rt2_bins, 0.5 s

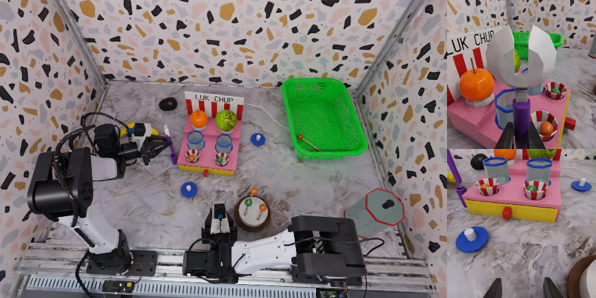R 147 27 72, 93 11 -34, 11 -99 -2, 36. L 353 203 136, 38 -92 -7, -92 -38 -1, 12. Camera -102 14 843, 53 0 -85, 4 -100 2

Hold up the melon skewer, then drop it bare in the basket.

0 108 89 121 133 116 149 185 128 128 129 128 127 128 242
